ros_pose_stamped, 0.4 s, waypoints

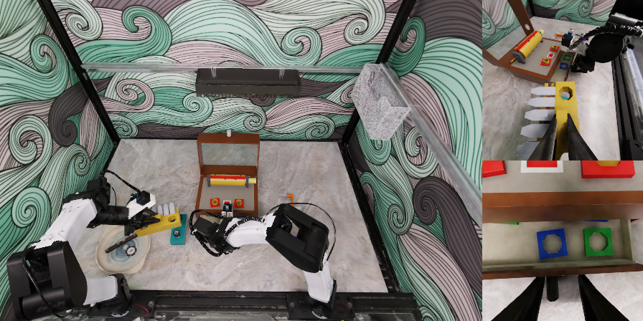R 229 -11 18, 51 -5 -86, -6 -100 2, 47. L 223 221 156, 24 -79 -57, -96 -30 1, 14. Camera -172 -52 900, 66 0 -75, 0 -100 1
right_pose: {position: {x: 0.2287, y: -0.0109, z: 0.0180}, orientation: {x: 0.964, y: -0.024, z: 0.264, w: 0.019}}
right_gripper: {position: 0.0468}
left_pose: {position: {x: 0.2230, y: 0.2212, z: 0.1558}, orientation: {x: 0.714, y: -0.524, z: 0.372, w: 0.279}}
left_gripper: {position: 0.0142}

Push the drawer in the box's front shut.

right_pose: {position: {x: 0.2751, y: -0.0019, z: 0.0222}, orientation: {x: 0.966, y: -0.011, z: 0.260, w: 0.002}}
right_gripper: {position: 0.0456}
left_pose: {position: {x: 0.2229, y: 0.2210, z: 0.1558}, orientation: {x: 0.713, y: -0.524, z: 0.372, w: 0.279}}
left_gripper: {position: 0.0000}
